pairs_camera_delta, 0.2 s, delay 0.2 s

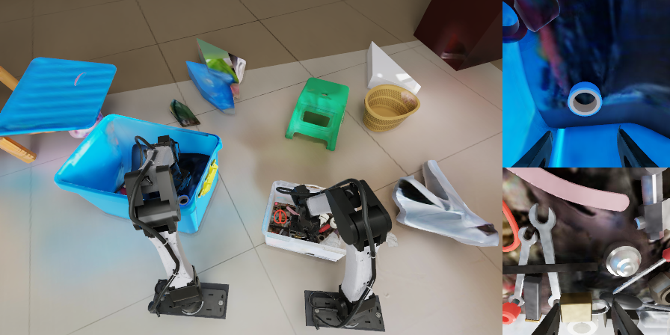R 191 255 1009, 0 56 83, 98 18 -12, 45. L -265 93 974, -1 56 83, 35 -77 53, 58. Camera 1030, 0 -57 -82

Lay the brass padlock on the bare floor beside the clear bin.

R: position x=+1 y=-69 z=-93 rotation rx=+0.6 ry=-2.4 rz=-4.5 grip=-10 | L: position x=+0 y=-59 z=-81 rotation rx=+0.2 ry=+2.4 rz=+4.6 grip=+1
